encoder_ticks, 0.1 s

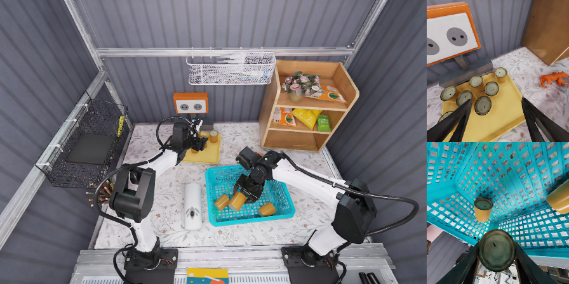R joints 42 93 73 -62 -19 77, 195 -47 128, -12 34 -93, -55 -80 -23, 52. L joints -16 104 68 6 12 8, 498 128 167, 77 -42 -48, -50 -87 -4, 78. Camera -123 60 873, 63 0 -77, -2 -100 -1
2529,3102,2875,1347,1831,2927,52,1865,3236,2824,2121,2179,2140,78

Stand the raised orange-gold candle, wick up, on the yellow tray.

2470,3063,2868,1355,1747,2747,11,1851,3212,2928,1931,2244,2203,79
